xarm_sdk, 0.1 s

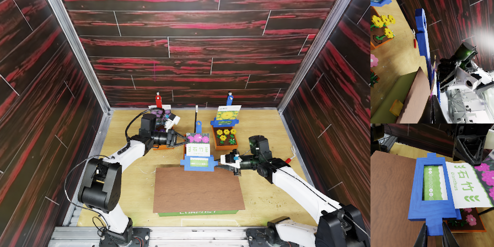R 246 -81 198, 15 90 -40, 95 -2 31, 20. L 338 48 233, -2 -99 -14, -40 -12 91, 3. Camera -116 53 914, 63 0 -78, 0 -100 0
right.set_servo_cartesian([246.0, -81.4, 197.6, 142.3, -59.8, 122.3])
right.set_gripper_position(175)
left.set_servo_cartesian([338.3, 48.5, 232.8, 98.8, -23.1, -4.6])
left.set_gripper_position(25)

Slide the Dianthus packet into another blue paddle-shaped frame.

right.set_servo_cartesian([246.0, -81.4, 197.8, 142.3, -59.8, 122.3])
right.set_gripper_position(67)
left.set_servo_cartesian([332.3, 46.3, 230.8, 98.8, -21.9, -4.7])
left.set_gripper_position(0)
